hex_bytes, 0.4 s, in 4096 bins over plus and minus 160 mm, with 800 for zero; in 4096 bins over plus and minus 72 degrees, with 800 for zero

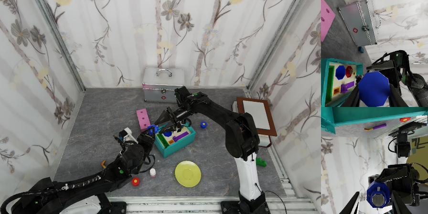R -4 686 436, -86 29 -43, 42 -8 -90, 49. L -40 673 403, 33 14 93, 23 -97 7, 41. Camera 881, 0 78 63, 100 0 0

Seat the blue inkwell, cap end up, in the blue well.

7F78027FC8008008007EC800800800800800800FFF
